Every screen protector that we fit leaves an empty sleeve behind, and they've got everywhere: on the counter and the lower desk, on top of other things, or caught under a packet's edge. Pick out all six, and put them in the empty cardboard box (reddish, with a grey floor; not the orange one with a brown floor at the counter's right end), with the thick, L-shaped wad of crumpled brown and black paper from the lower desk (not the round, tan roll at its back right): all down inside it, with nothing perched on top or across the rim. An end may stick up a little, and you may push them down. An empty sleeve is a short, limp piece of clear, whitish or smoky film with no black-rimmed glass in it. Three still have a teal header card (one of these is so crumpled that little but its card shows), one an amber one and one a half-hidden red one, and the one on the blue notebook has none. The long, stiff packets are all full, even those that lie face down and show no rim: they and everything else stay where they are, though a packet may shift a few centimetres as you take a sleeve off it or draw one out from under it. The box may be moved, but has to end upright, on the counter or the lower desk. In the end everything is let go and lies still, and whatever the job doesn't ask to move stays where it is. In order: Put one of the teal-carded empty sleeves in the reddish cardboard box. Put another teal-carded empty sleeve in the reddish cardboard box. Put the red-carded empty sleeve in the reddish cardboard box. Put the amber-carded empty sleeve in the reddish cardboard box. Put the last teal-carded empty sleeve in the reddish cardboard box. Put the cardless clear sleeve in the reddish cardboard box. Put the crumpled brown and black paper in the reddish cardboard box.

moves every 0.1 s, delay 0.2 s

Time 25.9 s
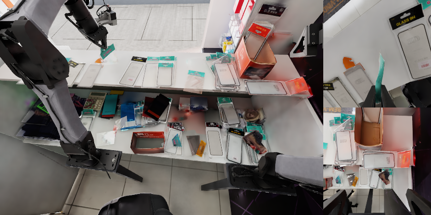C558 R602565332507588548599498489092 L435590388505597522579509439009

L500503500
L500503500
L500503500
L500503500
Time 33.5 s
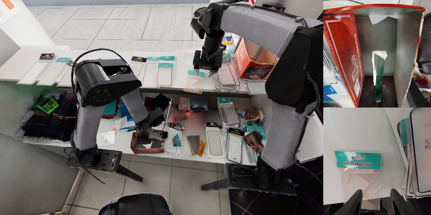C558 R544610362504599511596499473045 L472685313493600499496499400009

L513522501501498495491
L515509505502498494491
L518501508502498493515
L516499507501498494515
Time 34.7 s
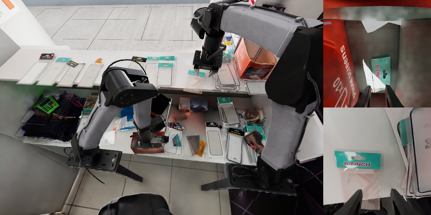C558 R544610362504599511596499473045 L475692313498600500497500400023

L488466493497500504500
L481474489496500507500
L479479488495500507500
L481481489496500507500
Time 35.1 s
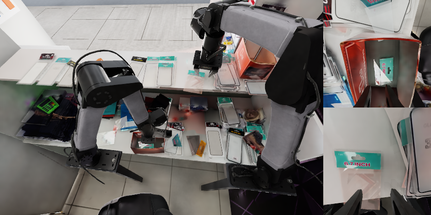C558 R544610362504599511596499473045 L479681315503600503497503400023

L484483491497500505500
L485485491497500505500
L486487492498500505500
L486487492498500504500
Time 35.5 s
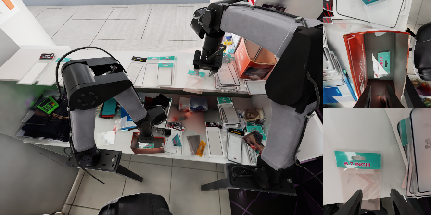C558 R544610362504599511596499473045 L478676314501600501497501400023

L487487493498500504500
L488488493498500504500
L488491493498500504500
L488494494498500504500
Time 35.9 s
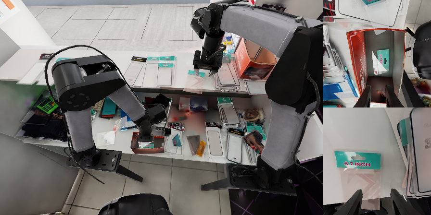C558 R544610362504599511596499473045 L478673314500600501498501400023

L489495494498500503500
L491495495499500503500
L491495496
L491495496
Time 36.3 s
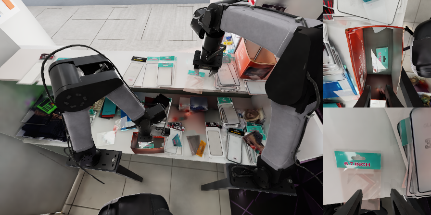C558 R544610362504599511596499473045 L477673314499600500498500400023

L492496496
L492499496
L494500498
L497501499
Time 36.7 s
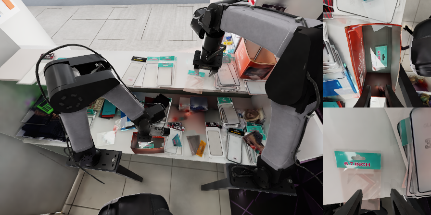C558 R544610362504599511596499473045 L475671313498600499498499400023

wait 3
R499501501
R499503501
R498505502
R498507503
R498509503
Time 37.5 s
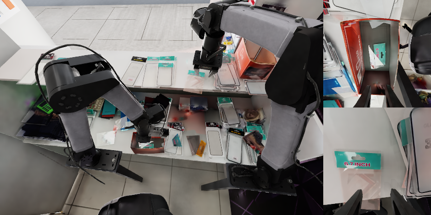C558 R544611362504599511596499473045 L475671312497600499498499400023

R498511502
R499513501
R499512502
R499512502
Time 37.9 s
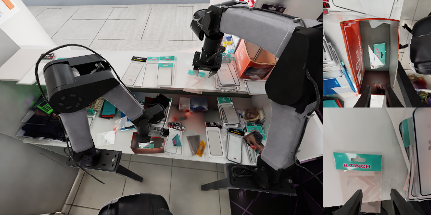C558 R544613362504599511596499473045 L475671312497600499498499400023

R498511503
R499512502
R498511503
R499511502
